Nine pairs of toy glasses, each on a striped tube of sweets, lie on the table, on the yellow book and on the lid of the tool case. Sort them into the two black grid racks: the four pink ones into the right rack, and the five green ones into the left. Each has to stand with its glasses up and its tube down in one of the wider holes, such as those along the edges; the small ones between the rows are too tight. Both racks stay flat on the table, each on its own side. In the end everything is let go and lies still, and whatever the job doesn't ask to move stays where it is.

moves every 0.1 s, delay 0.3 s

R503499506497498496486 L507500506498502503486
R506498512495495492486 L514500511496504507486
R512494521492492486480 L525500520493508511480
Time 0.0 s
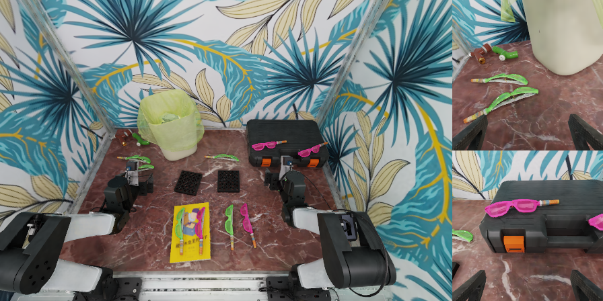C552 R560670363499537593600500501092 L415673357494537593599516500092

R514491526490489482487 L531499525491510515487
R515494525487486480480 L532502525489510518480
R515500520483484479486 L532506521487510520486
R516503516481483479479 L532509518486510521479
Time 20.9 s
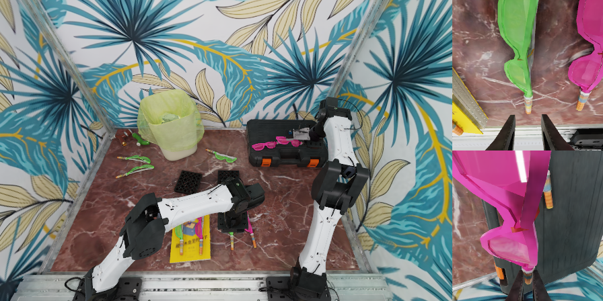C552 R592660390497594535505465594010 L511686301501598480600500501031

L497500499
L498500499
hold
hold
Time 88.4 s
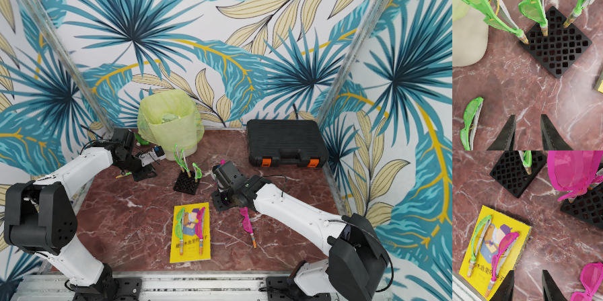C552 R496667322464590523587524543030 L428672358533592522550503413030

R495500476487510489500 L462498491485503516500
R494500474486511488500 L459500492485503517500
R496501473484512487500 L457501491484503518500
R496499477487510489500 L462501491486503516500
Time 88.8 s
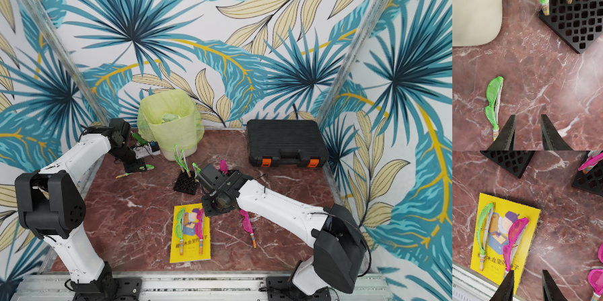C552 R490668315474596512592521532030 L416671364518597515546506411030

R496501475486509489500 L460506492486503516500
R497502472485509489500 L458509492485503517500
R495501474486509489500 L460510496486503516500
R495504474486508490500 L463514494487503514500
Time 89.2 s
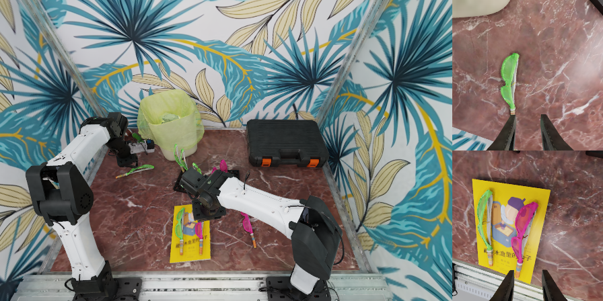C552 R487670309485599501597515521030 L406672366503600507543505410030

R498505475488508490500 L469515490488503512500
R499504478489507491500 L474514490489502510500
R500503480491505492500 L478511492491502508500
R500500484492504493500 L482508492492501507500
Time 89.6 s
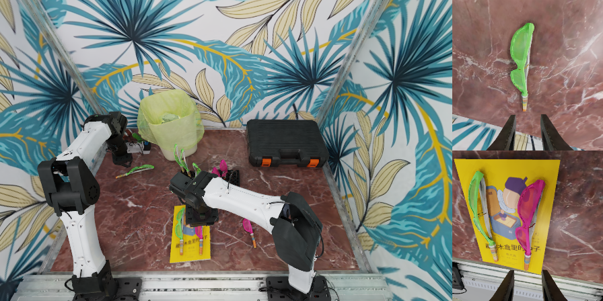C552 R483674304493599490599509511030 L396677370490599500539504408030

R502500486494503495500 L485507490493500505500
R503501488495502496500 L488505490494500504500
R504502489496501496500 L490506490495499503500
R504504489496500496500 L491507490495499502500
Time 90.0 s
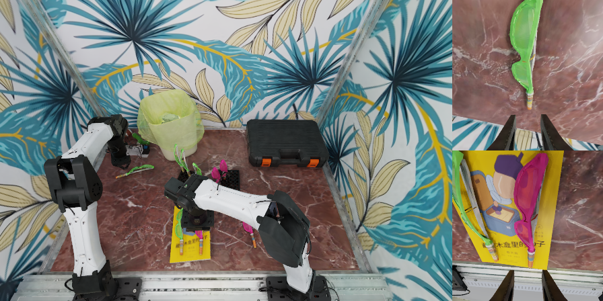C552 R481676300497599484600504505030 L392681370484599496537503407030

R504507489496500495500 L492510489494499502500
R504507489496500496500 L492512487494499502500
R505505490497500496500 L493511486493499502500
R506502491498499497500 L494508486493499501500
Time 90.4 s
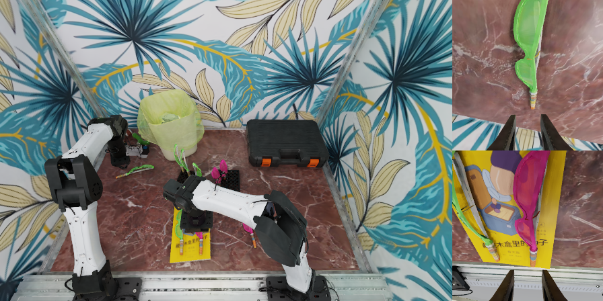C552 R481677299498598482600503503030 L390681371483598498536504407030

R506500492498499497500 L494504488494499501500
R506500493498499497500 L494503488494499501500
R506499493498499497500 L495503488494499501500
R506498493498499497500 L495503487494498501500
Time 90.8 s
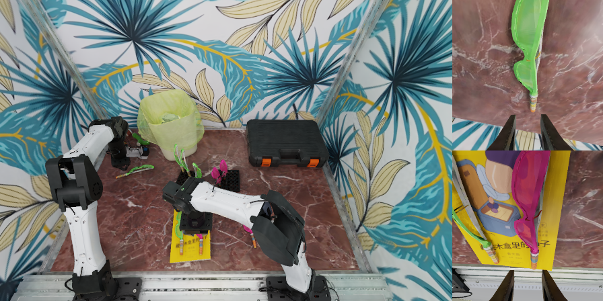C552 R480679298498598481600502502030 L390684371482598497536504407030

R506499494498499497500 L496503488494499501500
R506499495498499497500 L497501490495499500500
R505499497 L499501493497499500500
R503499498 L500500496
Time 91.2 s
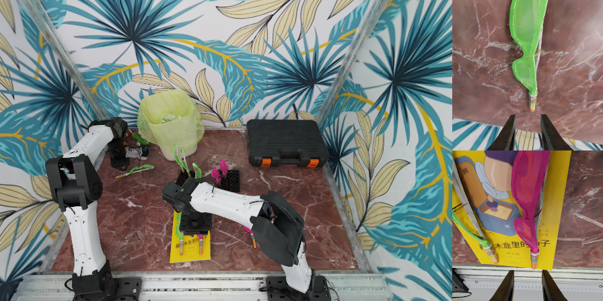C552 R481679297499598480600501503030 L389684370481598495536502407030

hold
hold
hold
hold
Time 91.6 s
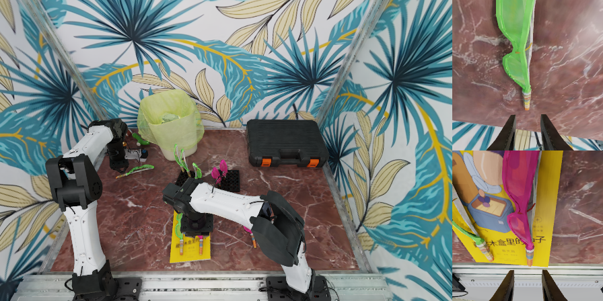C552 R482679296501598479600499503030 L388685368481598492537499407030

hold
L501498501
L501497501
L501497501
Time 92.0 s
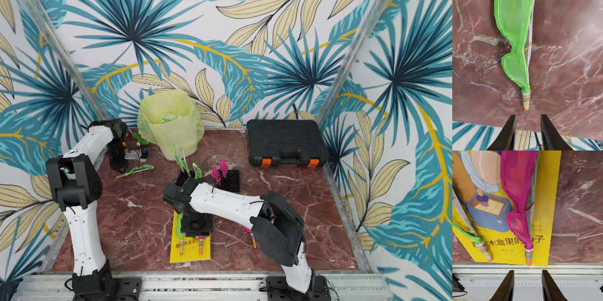C552 R482679296502598479600499503030 L388685368481598491537499407030

L501497501
L501498501
L501498501
L500498501
L500498501
R498499501 L500498501
L500497501
L500497502
L500497502
L500497502
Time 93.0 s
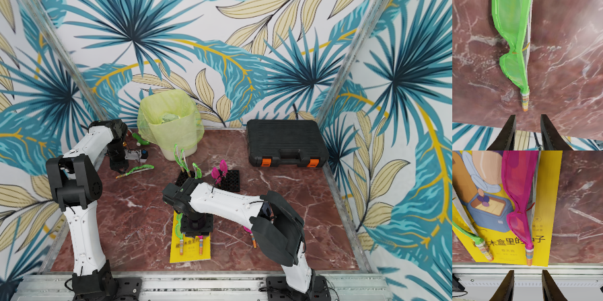C552 R482679296501598479600499503030 L388685367481598491537498407030

R501507495 L497505503
R502514491 L494512503
R504520489 L493517503
R504520489 L492519501
R501513495 L493516502
R499510498502502502500 L495516501
